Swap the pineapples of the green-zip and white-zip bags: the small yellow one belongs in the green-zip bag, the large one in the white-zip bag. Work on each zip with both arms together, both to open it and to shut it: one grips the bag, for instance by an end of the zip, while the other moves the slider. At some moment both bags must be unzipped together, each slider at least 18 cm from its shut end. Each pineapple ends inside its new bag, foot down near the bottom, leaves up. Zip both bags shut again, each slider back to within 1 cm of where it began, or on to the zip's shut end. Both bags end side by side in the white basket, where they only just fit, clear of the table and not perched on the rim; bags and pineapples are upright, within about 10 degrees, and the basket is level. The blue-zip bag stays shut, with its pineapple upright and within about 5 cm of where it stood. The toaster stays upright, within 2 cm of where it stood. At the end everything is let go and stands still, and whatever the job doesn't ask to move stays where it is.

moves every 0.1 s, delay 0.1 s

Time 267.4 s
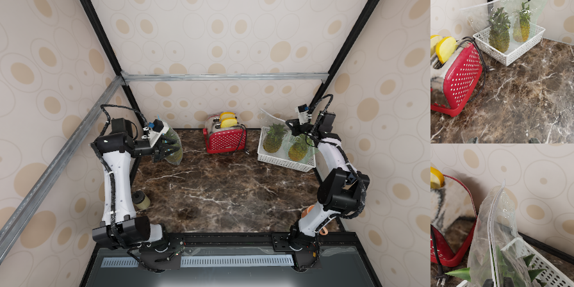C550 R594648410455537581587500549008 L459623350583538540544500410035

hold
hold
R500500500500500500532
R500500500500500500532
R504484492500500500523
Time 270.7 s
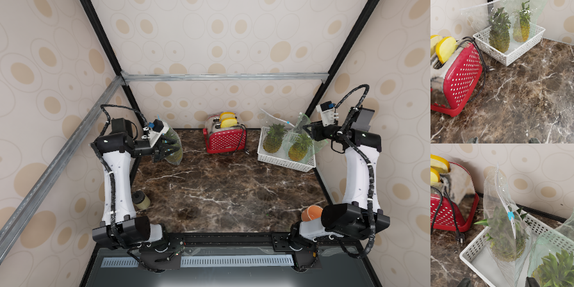C550 R601626380471551581594500535039 L459623350583538540544500410035

R499502502
hold
hold
hold
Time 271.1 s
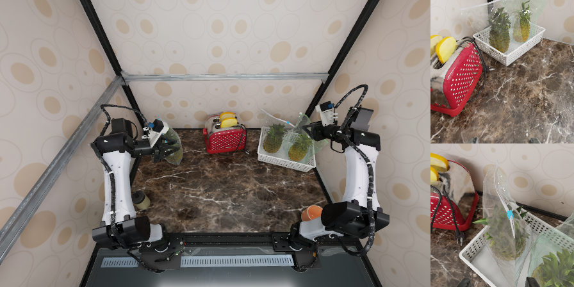C550 R601627381470552580594500534039 L459623350583538540544500410035

hold
hold
hold
hold
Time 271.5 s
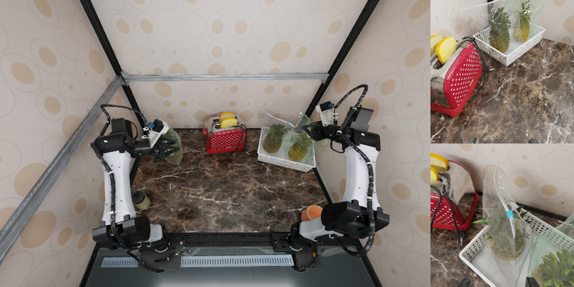C550 R601627381470552580594500534039 L459623350583538540544500410035

hold
hold
hold
hold
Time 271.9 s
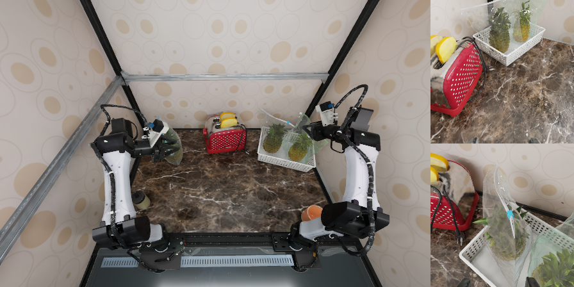C550 R601627381470552580594500534039 L459623350583538540544500410035

hold
hold
hold
hold
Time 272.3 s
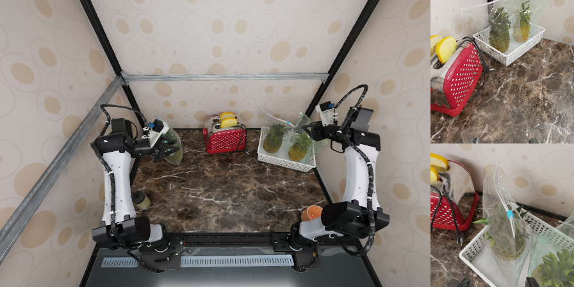C550 R601627381470552580594500534039 L459623350583538540544500410035

done
